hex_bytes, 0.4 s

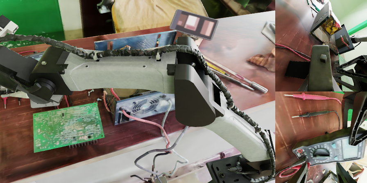R -199 488 369, -30 73 62, -13 -67 73, 51. L -257 480 432, 94 31 13, 32 -73 -61, 29. Camera 573, 10 80 60, 99 -12 0

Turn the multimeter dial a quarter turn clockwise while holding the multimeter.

8038008CA7E97D78057598057FC8018028087FCBD7
